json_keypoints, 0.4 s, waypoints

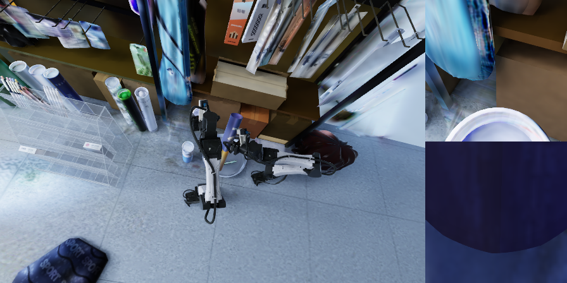R 225 29 260, 77 52 -36, 36 -83 -43, 65. L 325 185 444, 89 -7 -44, -8 -100 0, 66. Camera -112 366 1193, 35 -24 -91, -29 -95 14
{"right": {"points": [132.3, -34.0, 303.3, 209.9, 63.9, 278.5, 240.3, -6.3, 241.8]}, "left": {"points": [218.2, 193.8, 497.6, 321.8, 142.5, 444.3, 329.0, 227.7, 444.7]}}

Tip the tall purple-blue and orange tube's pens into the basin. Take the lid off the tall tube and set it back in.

{"right": {"points": [100.1, -51.4, 311.7, 175.5, 41.3, 277.6, 191.9, -8.4, 239.9]}, "left": {"points": [218.2, 193.8, 497.6, 322.1, 145.1, 444.3, 328.8, 225.0, 444.6]}}
